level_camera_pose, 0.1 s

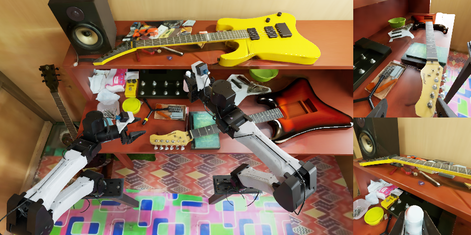R 36 580 485, -56 8 83, 83 -1 56, 20. L -160 740 358, 87 30 39, 39 5 -92, 61. Camera 931, -1 88 47, 100 1 0
R509645371444508583583499556020 L460685339587530539539505408061

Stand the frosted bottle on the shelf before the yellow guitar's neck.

R511639377446508584584497554009 L458686338587529539541501409062
